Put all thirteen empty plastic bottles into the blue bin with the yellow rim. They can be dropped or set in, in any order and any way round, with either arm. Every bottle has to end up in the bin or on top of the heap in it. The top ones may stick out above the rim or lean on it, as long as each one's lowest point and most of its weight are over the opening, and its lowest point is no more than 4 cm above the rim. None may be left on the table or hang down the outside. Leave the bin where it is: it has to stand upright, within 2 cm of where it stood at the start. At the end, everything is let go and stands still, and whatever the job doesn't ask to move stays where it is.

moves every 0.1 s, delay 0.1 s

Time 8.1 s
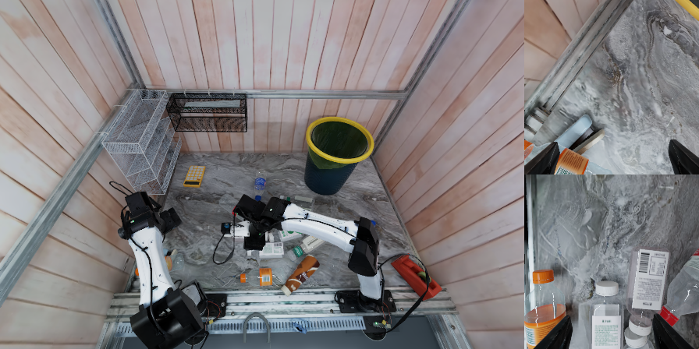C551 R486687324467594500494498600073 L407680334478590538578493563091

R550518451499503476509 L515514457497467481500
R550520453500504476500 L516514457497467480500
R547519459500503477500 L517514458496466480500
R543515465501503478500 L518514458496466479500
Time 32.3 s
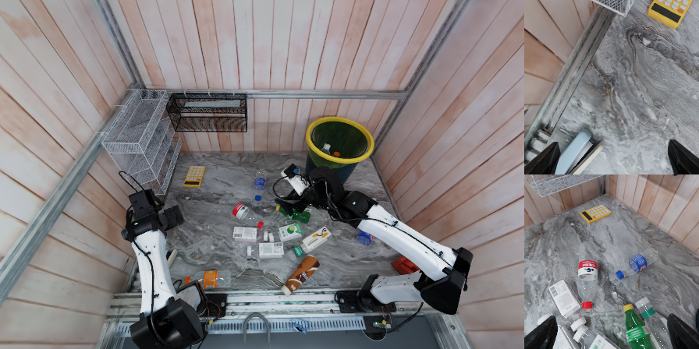C551 R516650353437557552562496579090 L409676339476585547589499547090

R447570444487477486500
R447572443487477485500
R449570443487477486500
R449567443488476487500
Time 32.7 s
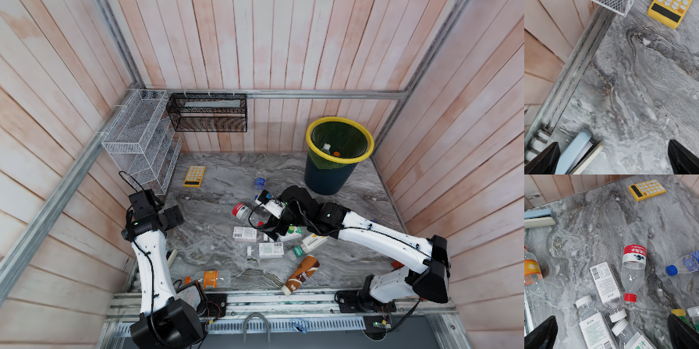C551 R498666335433568530541500591090 L409676339476585547589499547090

R450560444488476488500
R448552445489476490500
R450545447489476492500
R455545447489476491500
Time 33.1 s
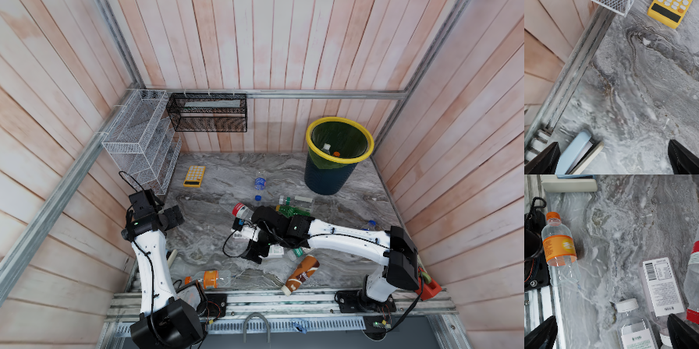C551 R482683319437578506519508598090 L409676339476585547589499547090

R464544452489478490500
R472543455489479489500
R487534468492485491500
R499526479495490492500
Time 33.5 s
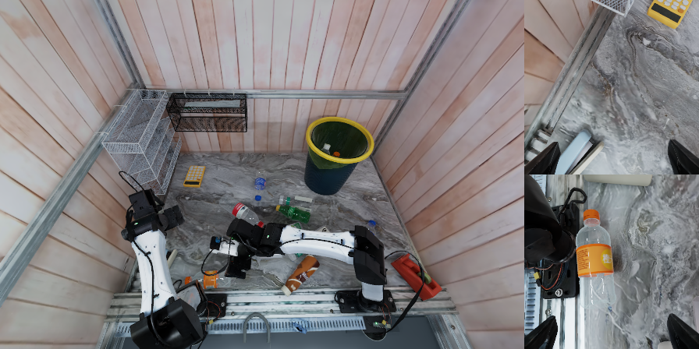C551 R468691306441580487501517599090 L409676339476585547589499547090

R506520486497494493500
R506518490497495494500
R505517490498495494500
R505517491498496494500
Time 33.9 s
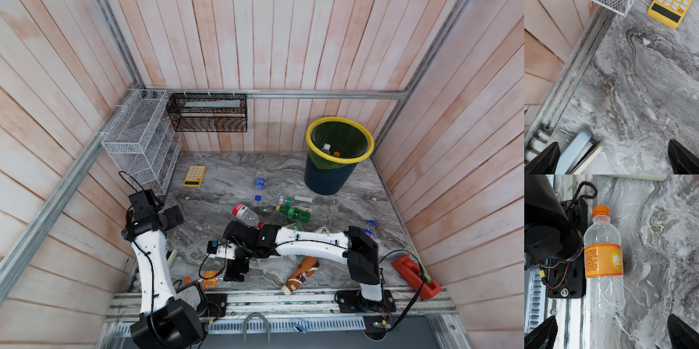C551 R467693304443580484498519598090 L409676339476585547589499547090

R504516492498496495500
R504513494498497496500
R503508497
R501503499
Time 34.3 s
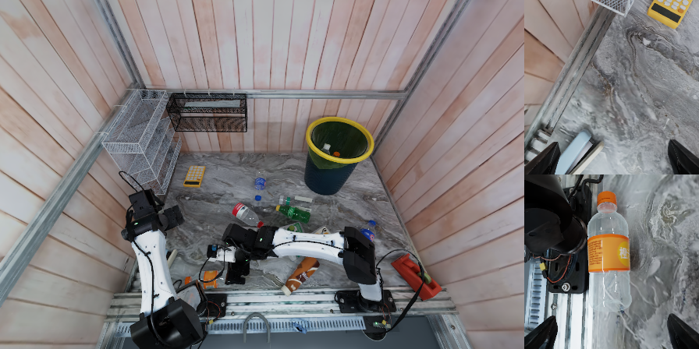C551 R468697302447582480495521598090 L409676339476585547589499547090

hold
hold
hold
R490515497500499499488
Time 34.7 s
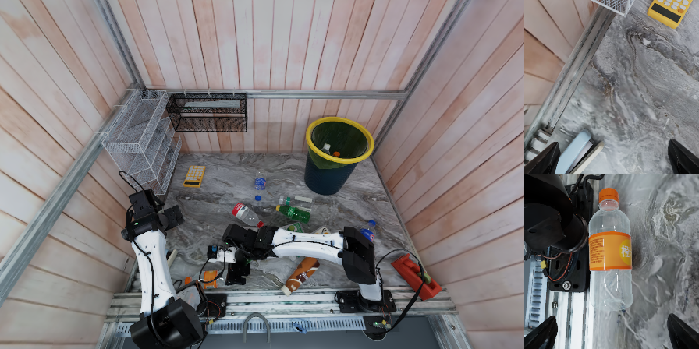C551 R468697302447583479495521598090 L409676339476585547589499547090

R480531494500497498488
R469547489501497498493
R463554486
R468539489
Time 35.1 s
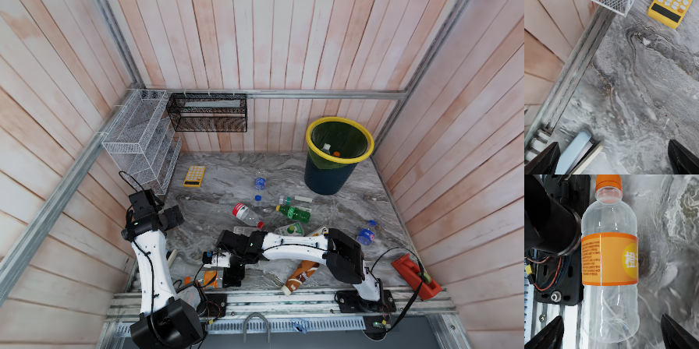C551 R463709299452585477493523597079 L409676339476585547589499547090

R473520496502501505500
R500500500500500500500
R500500500
hold
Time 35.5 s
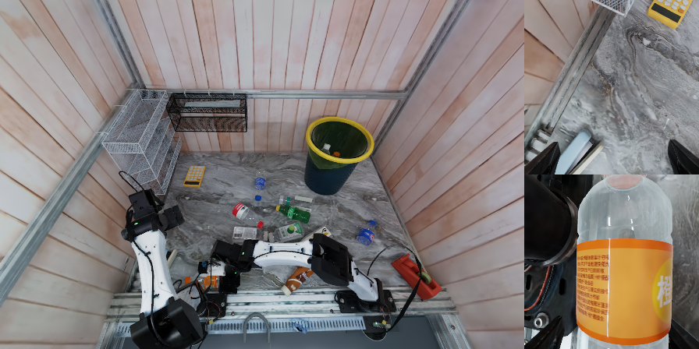C551 R460716295455586475490523597079 L409676339476585547589499547090

R500500503
R497499505
R494497507
R491497508
R491499507
R496501505500501499460
R500503504500501498460
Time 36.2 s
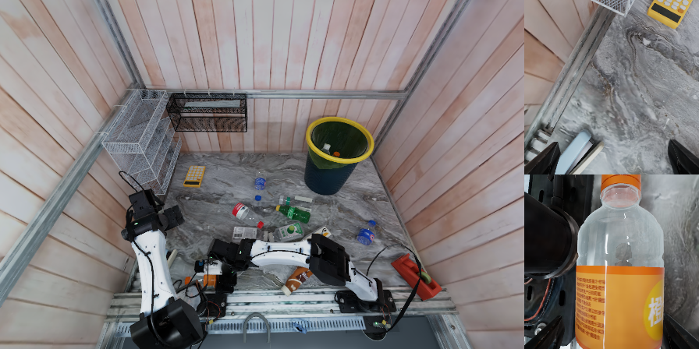C551 R457715296453585475489522597069 L409676339476585547589499547090

R502502504500501498460
R502501504500501498460
R502501504500501499460
R502500504500501499460
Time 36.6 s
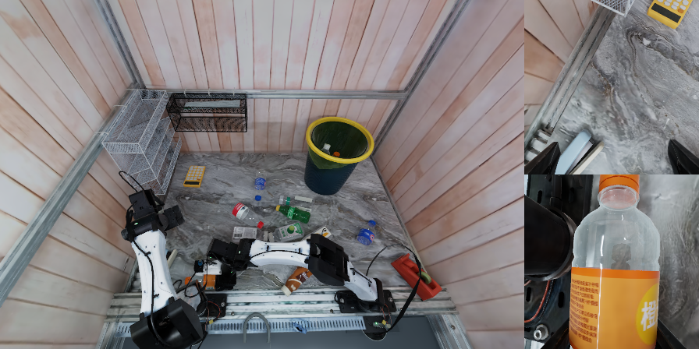C551 R457715296454585475490523597057 L409676339476585547589499547090

R504491508500502499490
R507482513500503499490
R514463524500506499490
R521445533500508500490
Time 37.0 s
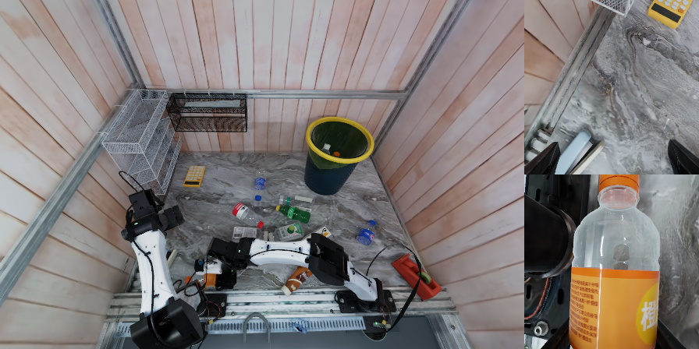C551 R458714297456586475491523597057 L409676339476585547589499547090

R530429542503512504490
R535415547507514508490
R541414550510516511490
R548425551512518510490
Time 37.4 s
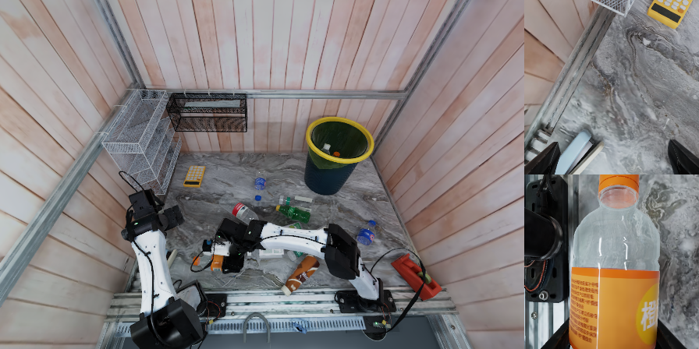C551 R466698310451586482501521598057 L409676339476585547589499547090

R553439554512520508490
R554447556513522507490
R554447557513523508490
R555444557514524509490
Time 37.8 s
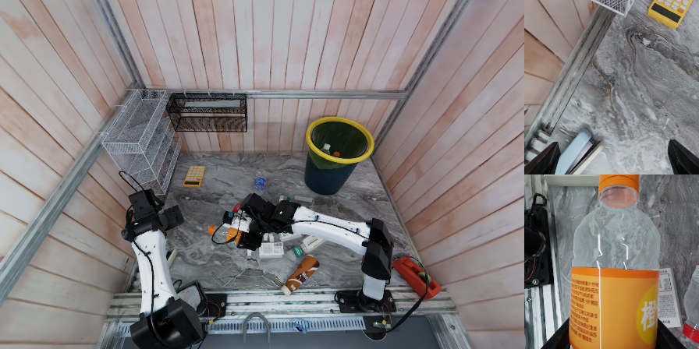C551 R481680327443582501518511598057 L409676339476585547589499547090

R555441557515524511490
R555441557515524511490
R555442557515524511490
R554443558515524511490
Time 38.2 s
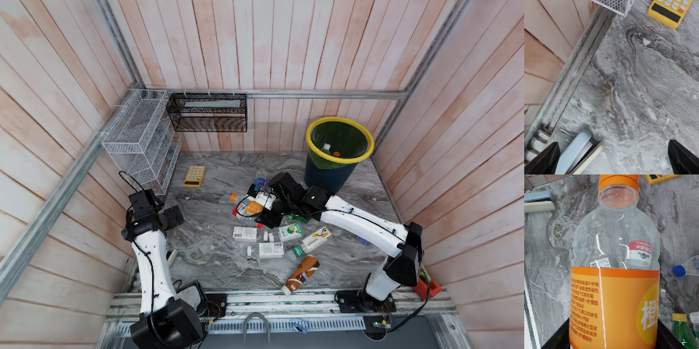C551 R498664345439576524539502592057 L409676339476585547589499547090

R555443557516524511490
R555439557517524512490
R554433557519524513490
R553426558521524515490
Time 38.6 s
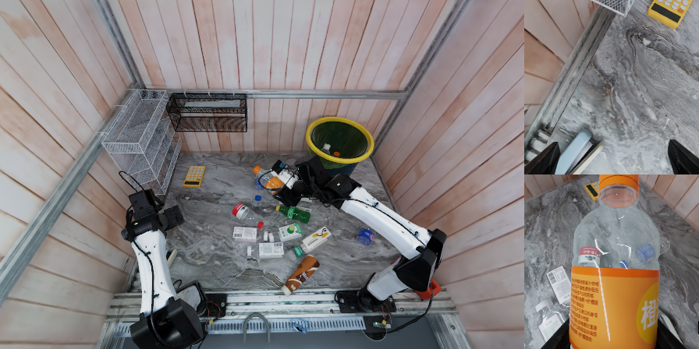C551 R516653362444569545559496581057 L409676339476585547589499547090

R553422559522524515490
R555421558523524515490
R556423559523524515490
R557429560522524515490
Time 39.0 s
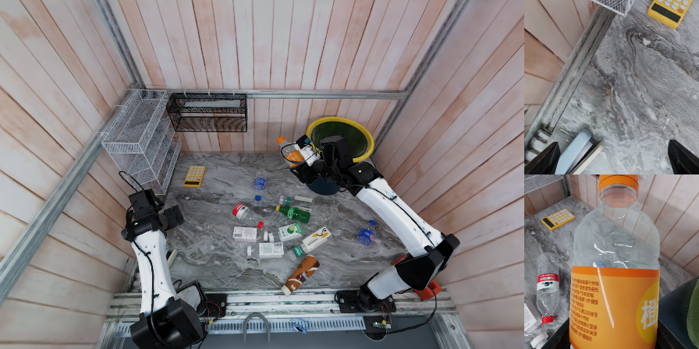C551 R533637380451557566576491564057 L409676339476585547589499547090

R557440563522524514490
R558450566521524514490
R559464566521524513490
R561469566523524513490
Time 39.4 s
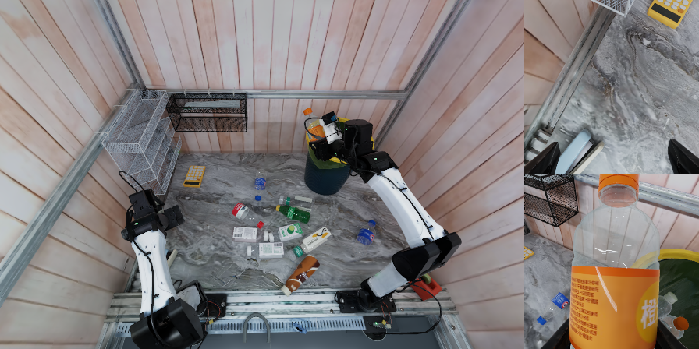C551 R552626400464542583590491544057 L409676339476585547589499547090

R561474564525523513490
R561480561526522513490
R556489554525520512490
R551493548524519512490
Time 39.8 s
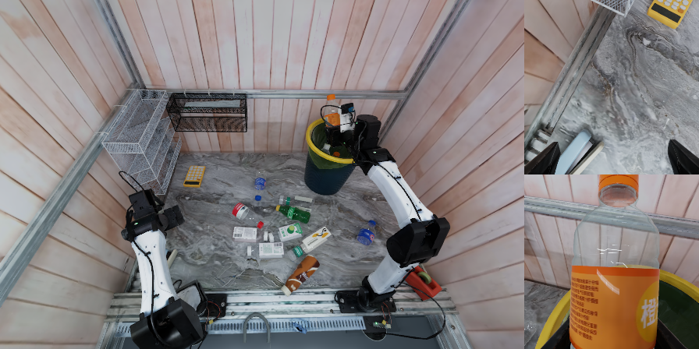C551 R571627419480527594597493522057 L409676339476585547589499547090

R533491530521513509490
R519486514518509507490
R510478502515506506490
R508472499514504505490
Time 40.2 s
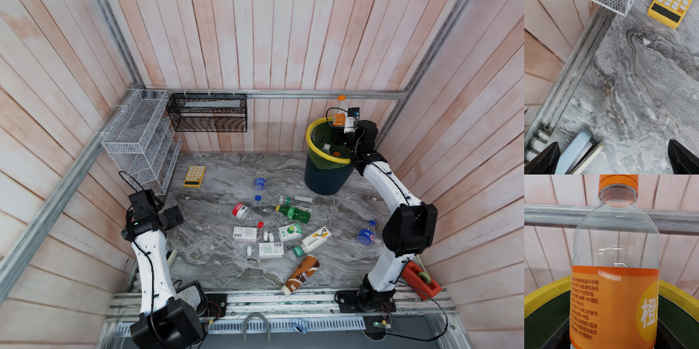C551 R580635429490519598599496511057 L409676339476585547589499547090

R507472498512504504490
R507476498511504504490
R506479497509504504490
R507480497509504504490
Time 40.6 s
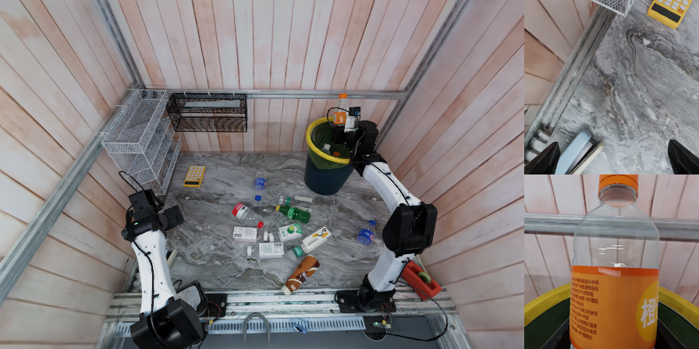C551 R580633430490515598599497510057 L409676339476585547589499547090

R506481497508503503490
R504481496507502502490
R503481496506501501490
R501485496504501501490
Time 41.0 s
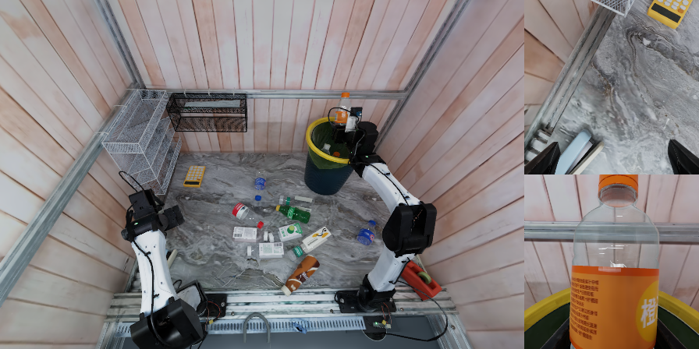C551 R581631430493511599600499508057 L409676339476585547589499547090

R501488496
R500492496
R501496498
hold
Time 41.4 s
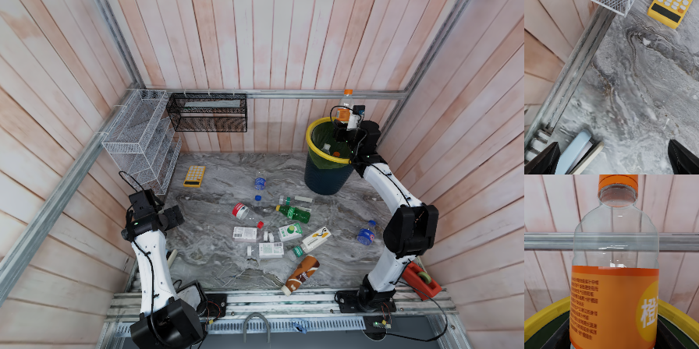C551 R582628429493507600600500507057 L409676339476585547589499547090

R499503501
R499503501
R499503501
R500503501
R500503501
R500503501
R499503501
R499503501
R499503501
R500503500499500499534
R500502499499500499534
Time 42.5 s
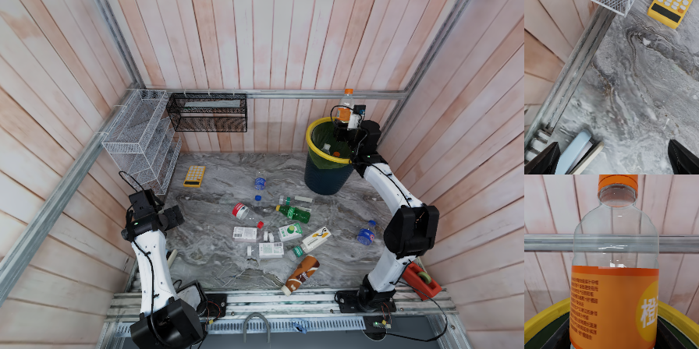C551 R582627429493507600600500507059 L409676339476585547589499547090

R501501493499500499530
R501499487
R502491468
R503482452
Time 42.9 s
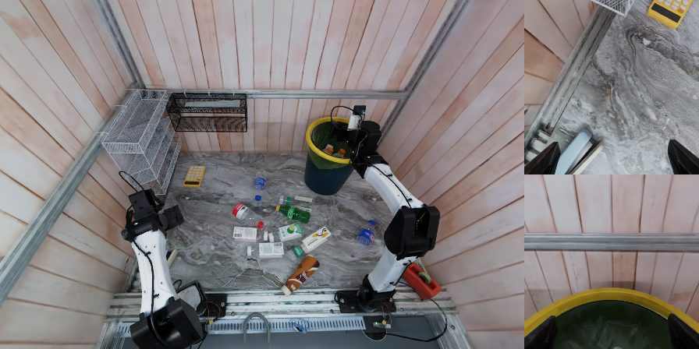C551 R582628427493507600600500507090 L409676339476585547589499547090

R482484442498494497500
R459490441496489495500
R434509448491483492500
R422528456485481490500
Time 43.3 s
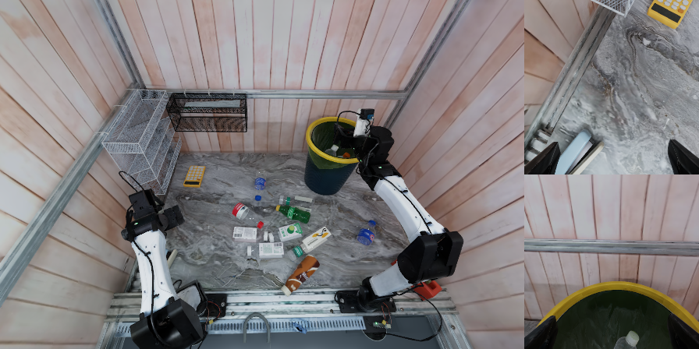C551 R576618409487505599599499513090 L409676339476585547589499547090

R422542463481481487500
R424548464479482485500
R428550465479483484500
R430547465480483484500
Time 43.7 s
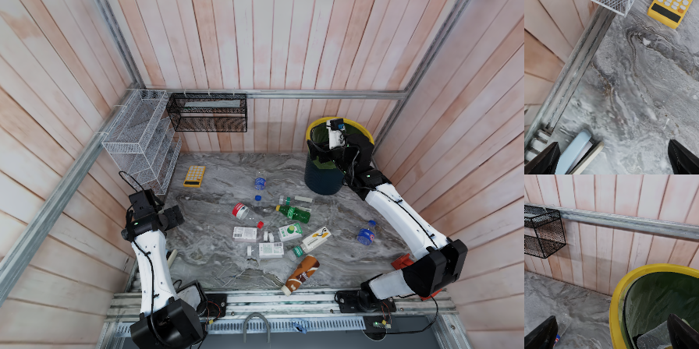C551 R549626396466522592593493536090 L409676339476585547589499547090

R434551470479485485500
R435562474477486484500
R439576476474487482500
R442582476473488481500
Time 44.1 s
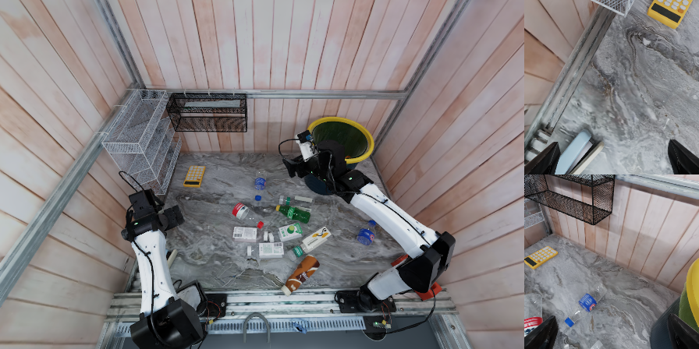C551 R526637386454542578583491554090 L409676339476585547589499547090

R446581474474489482500
R448579473474489482500
R449579471475489482500
R449580471475489482500
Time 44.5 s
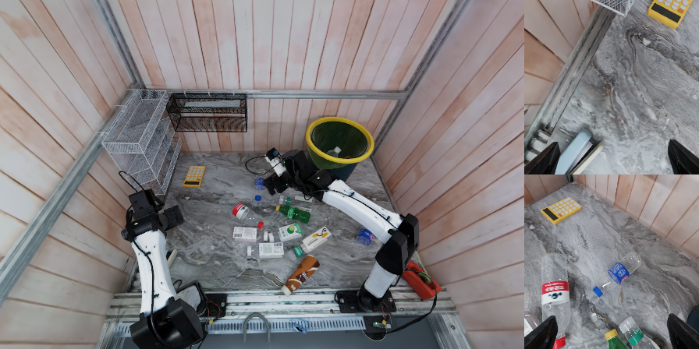C551 R507659379454566559574491567090 L409676339476585547589499547090

R451581468475489481500
R452581466474488481500
R461571468476489481500
R471563469477490481500
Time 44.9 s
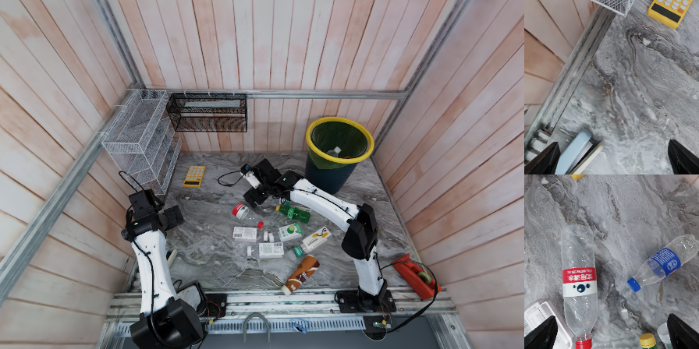C551 R489680373460583539564495577090 L409676339476585547589499547090

R489544474482494485500
R503530478487496488500
R511522481490498491500
R508516486493499493500
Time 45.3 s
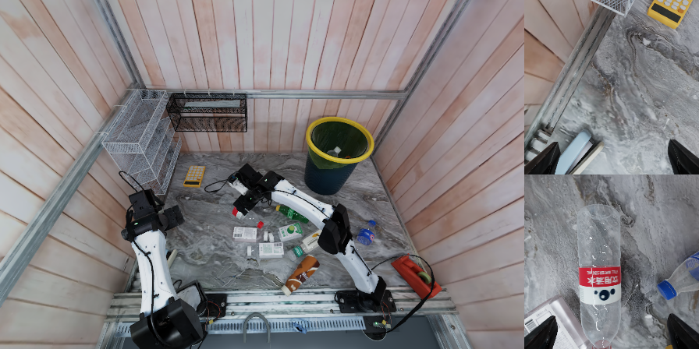C551 R482690369466590527559498581090 L409676339476585547589499547090

R505514489494499495500
R504513490494499495500
R502512491495499496500
R501512494497499497500
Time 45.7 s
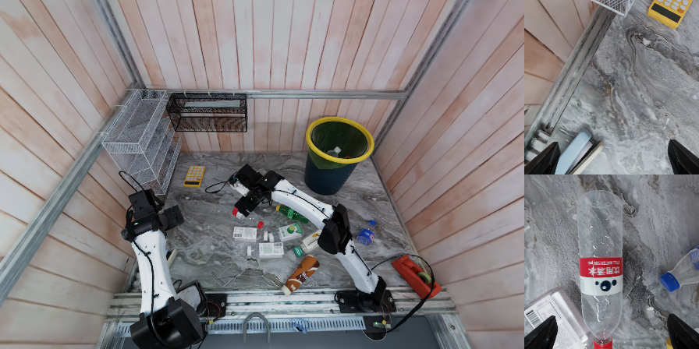C551 R483691367469592524559499581090 L409676339476585547589499547090

R501511495498499498500
R500508497
R501506498
R500503500
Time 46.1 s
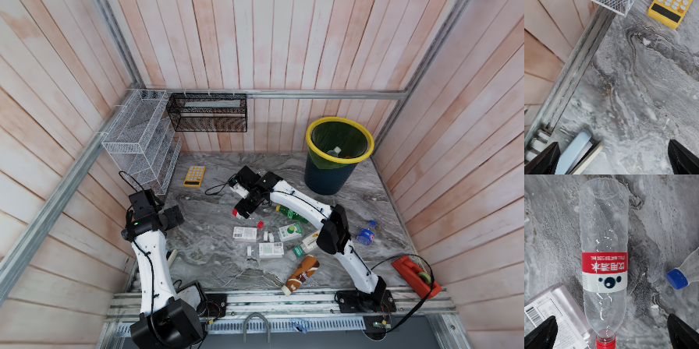C551 R484693366470593521558500581090 L409676339476585547589499547090

hold
R498499502
R498497502
R498497502
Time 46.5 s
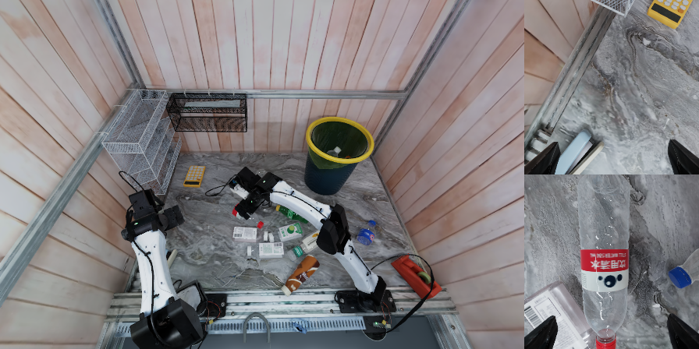C551 R484694365471594520558500581090 L409676339476585547589499547090

R499497501
R499498501
hold
R500498500
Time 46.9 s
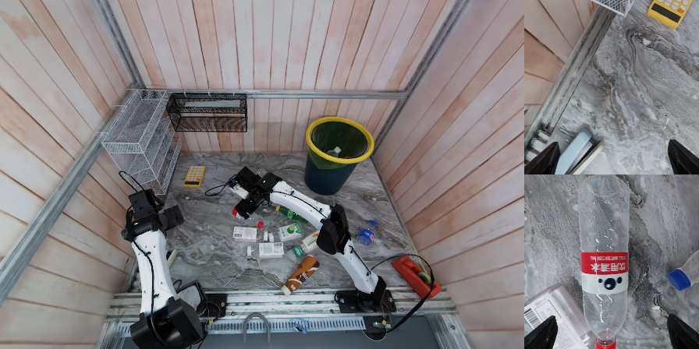C551 R484694366471593521558500581090 L409676339476585547589499547090

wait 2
R493514501
R486530501
R480550505
R476567510
R481561511
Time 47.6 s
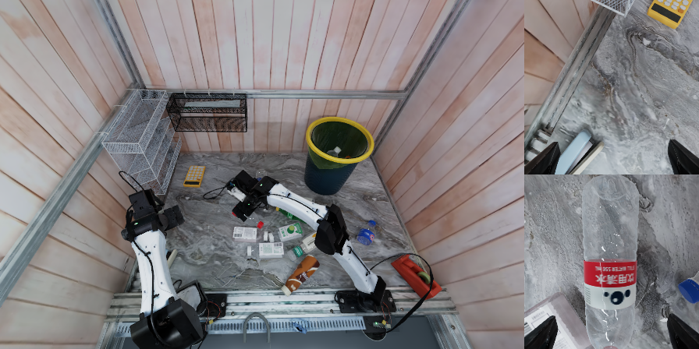C551 R480701366469593521557500582090 L409676339476585547589499547090

R487545511
R491519508
R493503508501502503500
R494499506501502502500
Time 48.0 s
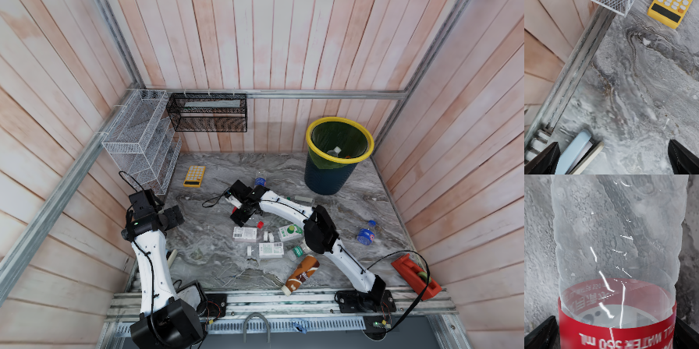C551 R477716367472594519557500582090 L409676339476585547589499547090

R496500505
R497501505501501501460
R499503503500501500460
R499503503500501500460
